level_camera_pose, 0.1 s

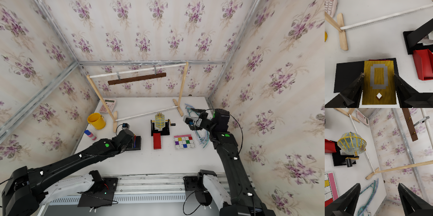R 172 518 376, -55 36 75, 23 -80 55, 79. L -222 676 295, 0 78 62, 100 1 -2, 63. Camera 791, 1 77 64, 100 -1 0
R543629344445536575523420555079 L444669324500578562600501498063

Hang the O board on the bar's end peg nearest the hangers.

R543629344445536575523420555080 L449662318504577564600501493052
